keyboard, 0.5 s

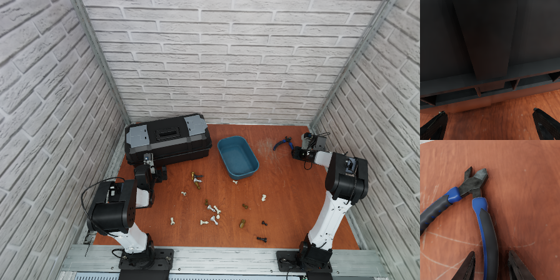R 492 860 622, -4 74 67, 97 18 -14, 37. L -266 820 494, -10 47 88, 99 3 10, 94. Camera 880, 1 77 63, 100 -1 0

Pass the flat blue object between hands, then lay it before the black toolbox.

R> x1
